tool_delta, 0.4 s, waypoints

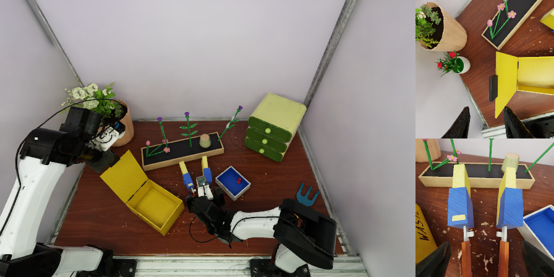R -36 785 372, -25 48 84, 96 -1 29, 88. L -342 552 388, -11 87 48, 78 38 -50, 42. Camera 877, -1 77 64, 100 2 0

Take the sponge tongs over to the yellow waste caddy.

R479498533500505501501 L500500500500500500501
